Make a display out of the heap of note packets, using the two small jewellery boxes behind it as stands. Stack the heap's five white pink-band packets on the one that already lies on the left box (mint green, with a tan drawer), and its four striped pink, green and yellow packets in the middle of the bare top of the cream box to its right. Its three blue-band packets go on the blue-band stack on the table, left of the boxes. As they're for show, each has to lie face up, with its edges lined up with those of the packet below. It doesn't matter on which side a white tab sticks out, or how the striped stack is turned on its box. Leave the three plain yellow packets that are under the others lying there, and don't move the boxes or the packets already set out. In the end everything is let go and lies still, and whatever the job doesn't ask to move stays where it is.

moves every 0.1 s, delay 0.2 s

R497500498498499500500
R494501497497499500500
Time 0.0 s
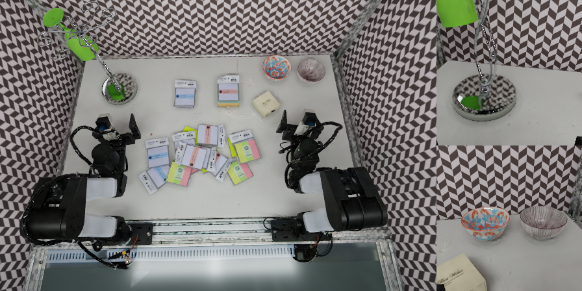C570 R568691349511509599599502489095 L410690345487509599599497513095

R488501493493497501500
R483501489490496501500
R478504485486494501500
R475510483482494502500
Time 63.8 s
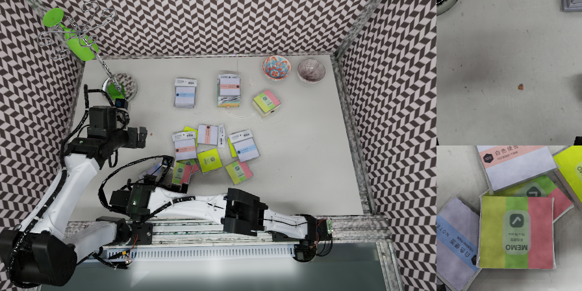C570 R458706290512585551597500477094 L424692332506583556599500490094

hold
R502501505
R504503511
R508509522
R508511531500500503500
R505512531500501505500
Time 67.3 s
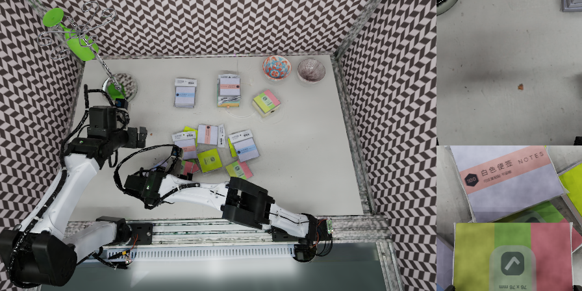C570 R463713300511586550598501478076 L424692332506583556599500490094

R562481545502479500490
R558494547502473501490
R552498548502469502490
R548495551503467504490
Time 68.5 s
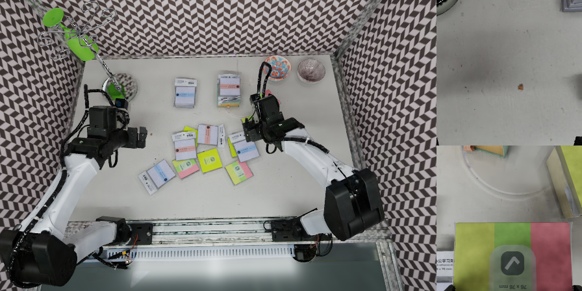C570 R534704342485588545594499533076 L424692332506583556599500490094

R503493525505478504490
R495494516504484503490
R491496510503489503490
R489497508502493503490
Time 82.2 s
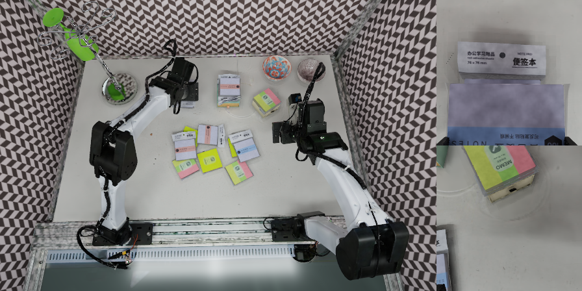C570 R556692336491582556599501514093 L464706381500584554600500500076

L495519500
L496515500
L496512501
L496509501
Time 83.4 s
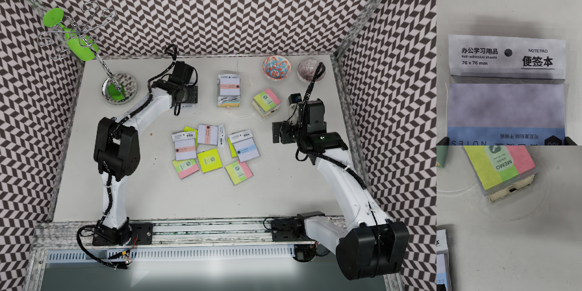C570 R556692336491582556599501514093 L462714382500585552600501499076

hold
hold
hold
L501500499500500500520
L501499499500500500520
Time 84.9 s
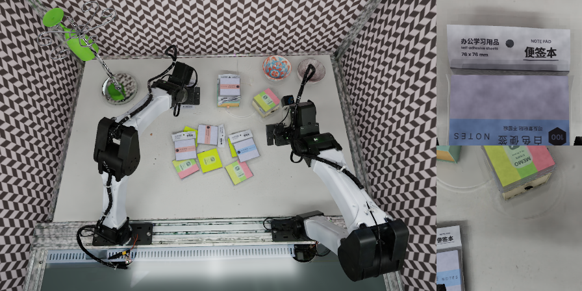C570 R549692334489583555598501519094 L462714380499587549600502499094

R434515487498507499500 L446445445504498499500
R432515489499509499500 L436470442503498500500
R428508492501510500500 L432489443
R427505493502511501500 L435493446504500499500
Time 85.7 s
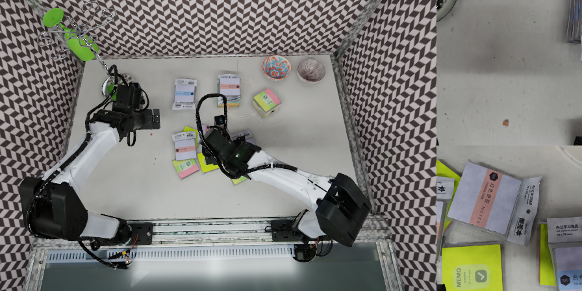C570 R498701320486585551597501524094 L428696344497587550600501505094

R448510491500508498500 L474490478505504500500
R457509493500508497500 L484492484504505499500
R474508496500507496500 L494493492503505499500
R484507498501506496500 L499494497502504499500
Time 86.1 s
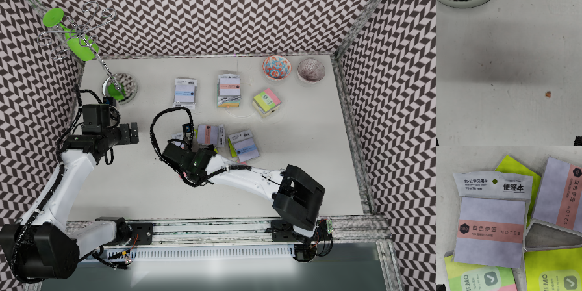C570 R475704315485585550597504522094 L415694333496584554600501507094

R497506500501505495500 L502494500502503500500
R502505502502504495500 L502494500
R505505504502504495500 L501494500
R504505504502503496500 L501494500
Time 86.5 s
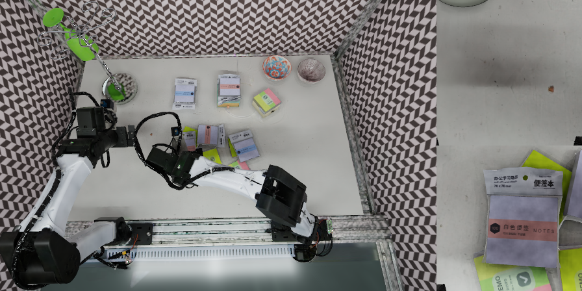C570 R466705313486586550598504519094 L413693332498583555600501503094

R503505504502503496500 L501495500
R503504503502502496500 L501495500
R503504503501502497500 L501497500
R503502501
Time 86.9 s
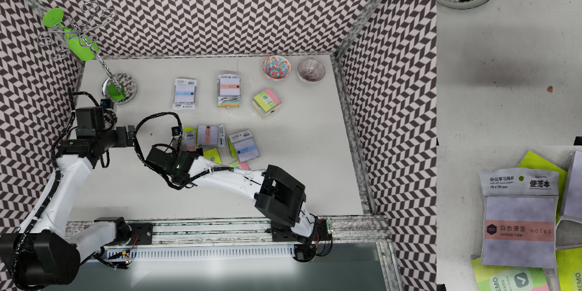C570 R467705313489585551598503517094 L413693332498583556600501502094

hold
hold
hold
hold
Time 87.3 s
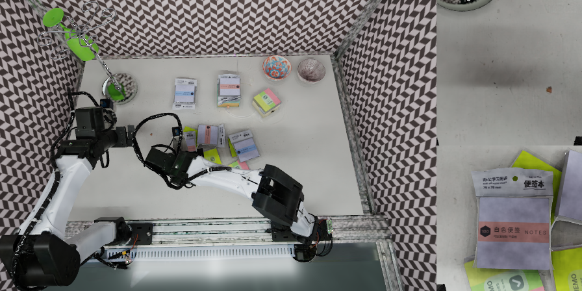C570 R468706314491585552599500516094 L413692332498583556600501502094

hold
R499502506
R498505512
R497512523498500500500
R497519531497501499500
R498525530497500500500
R498528521497499500500
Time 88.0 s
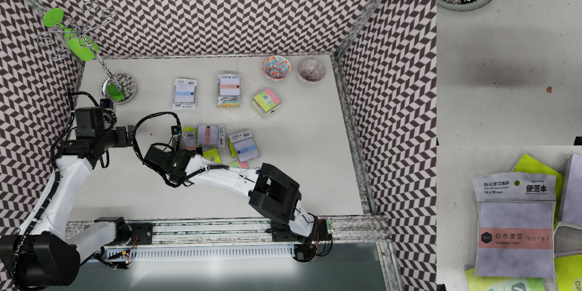C570 R467708317493585552599500515094 L413692332498583556600501502094

R496525508497497501500
R495522502498497502500
R496519499498497502500
R499518498498497501500
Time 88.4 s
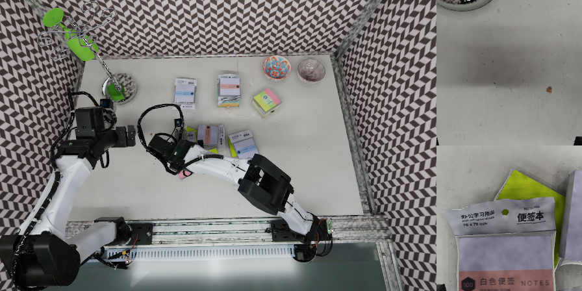C570 R467715324495586551599499512094 L413692332498583556600501502094

R500515498497497500500
R500513498497497500500
R500510497497498500500
R501509497498498500500
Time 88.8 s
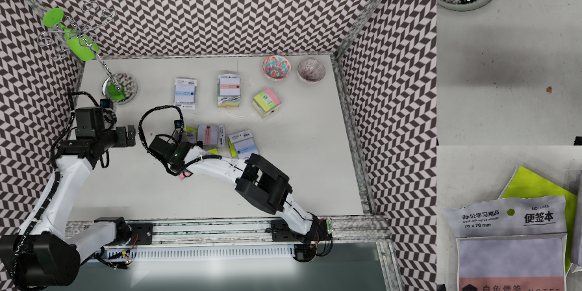C570 R466718325494586551599500512094 L413692332498583556600501502094

R501509497497498500500
R502509497497498500500
R501507497498498499500
R501505497
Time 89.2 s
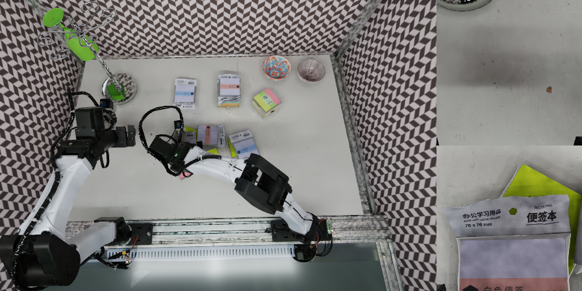C570 R466718324493586551599501513094 L413692332498583556600501502094

R500502499
hold
hold
hold
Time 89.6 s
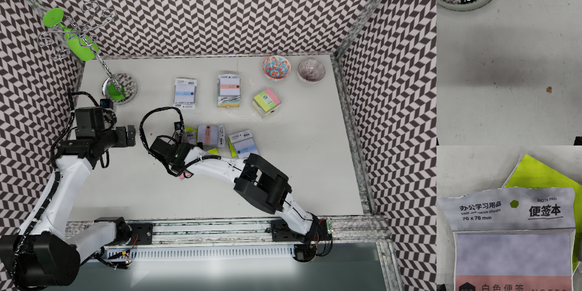C570 R466720324493587549599500514094 L413692332498583556600501502094

R500500500500500500474
R500500500500500500474
R501500500500500500486
R500500500500500500493
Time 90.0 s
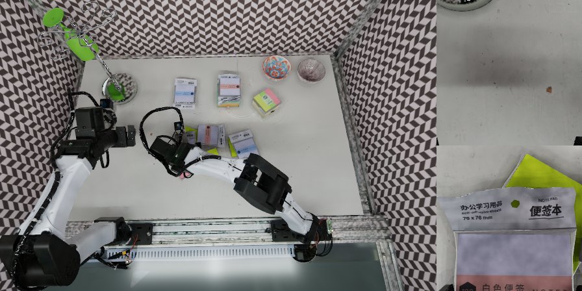C570 R466720324493587549599500514079 L413692332498583556600501502094

R500500500500500500493
R500500500500500500493
R500494500
R501487500
R502470501
R503453503
R512436519501502501490
R521423536503504503490
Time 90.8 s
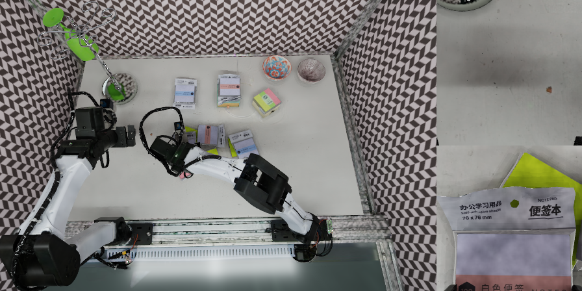C570 R466720323494587549599499515076 L413692332498583556600501502094

R537429555504506503490
R547440565504507503490
R548454564503506502490
R543463560503504501490
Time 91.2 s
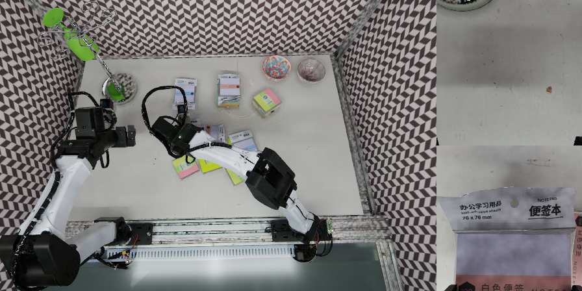C570 R470707332496587549599499511076 L413692332498583556600501502094

R532467550503501502490
R525474543503500502490
R516485529
R511492521500499500490
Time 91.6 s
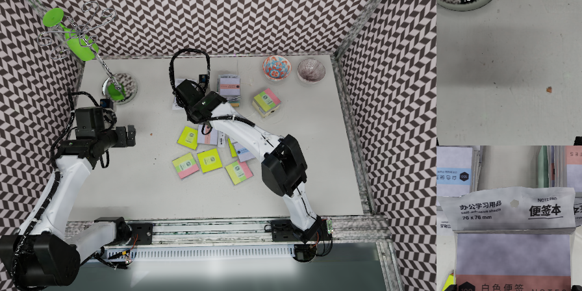C570 R486697354499586551600500501076 L413692332498583556600501502094

R504493511
R500491506
R498489503
R498488504
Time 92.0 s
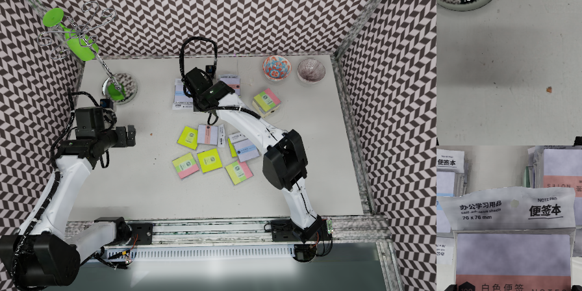C570 R491696362500586551600499501076 L413692332498583556600501502094

R498488504
R498488504
R499490504
R500494502
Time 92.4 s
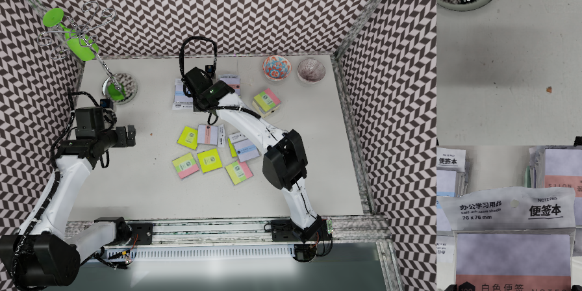C570 R491695362500586551600499502076 L413692332498583556600501502094

R501496501
R501497501
R500497501
R500497501
R500498500
R500498500
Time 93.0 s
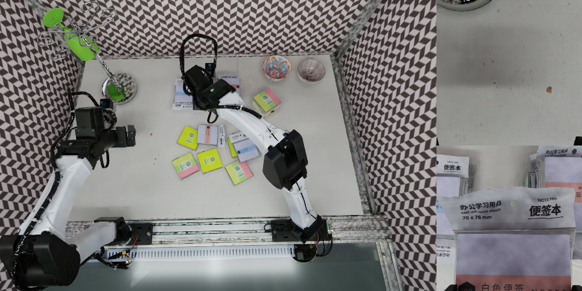C570 R491693363499586552600500502076 L413692332498583556600501502094

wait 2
R505499506
R510498511
R520498523
R527499531500501500490
R531503536
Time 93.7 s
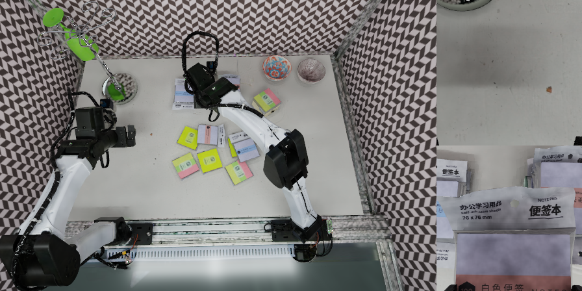C570 R493693365499585552600501501076 L413692332498583556600501502094

R532510536499501498490
R527521531497499497490
R523526527497498498490
R512531516497497498490
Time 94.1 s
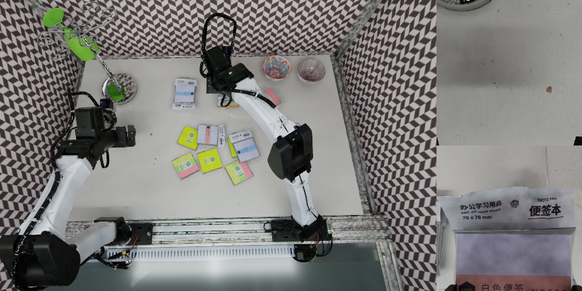C570 R502689376499584555600502498076 L413692332498583556600501502094

R503532508498497499490
R495528504
R494528501
R494520501
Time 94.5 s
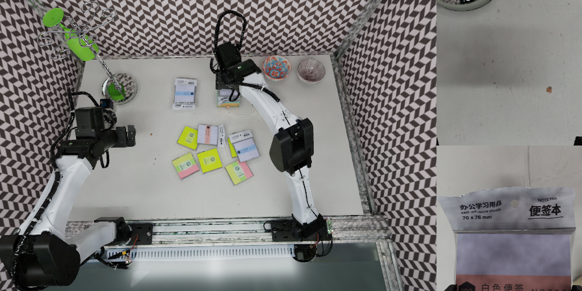C570 R510696384502585552600500497076 L413692332498583556600501502094

R494516501
R495512501
R495511500
R495512499
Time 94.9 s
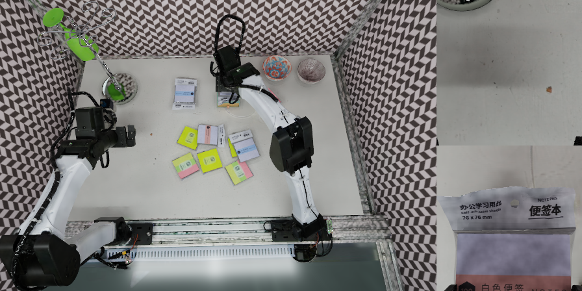C570 R510699384501585552600500498076 L413692332498583556600501502094

R495512499
R496511499
R497510499
R497507498
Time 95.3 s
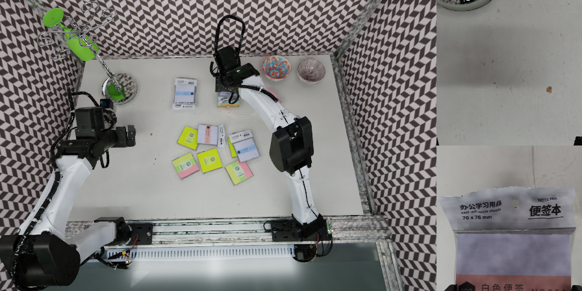C570 R510700384501585553600501498076 L413692332498583556600501502094

R498504498
hold
hold
hold
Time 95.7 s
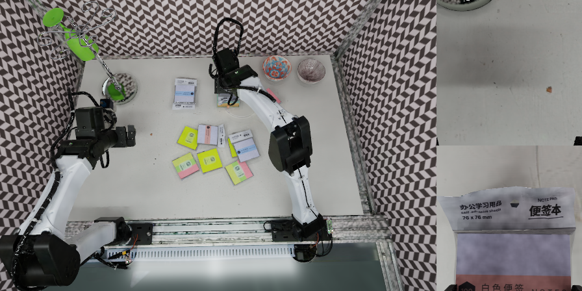C570 R509702384501585552600500499076 L413692332498583556600501502094

hold
R501500500500501500520
R501500500500501500520
R501500500500501500514
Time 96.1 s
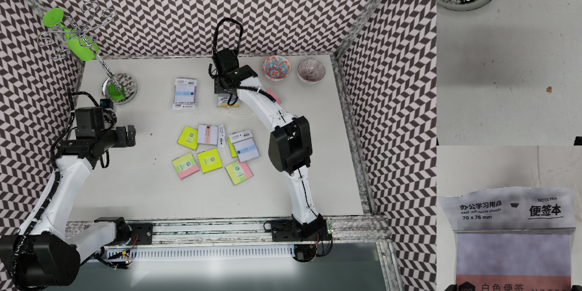C570 R509702384500585552600500499078 L413692332498583556600501502094

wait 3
R501492499
R501484497
R501464494
R500444492
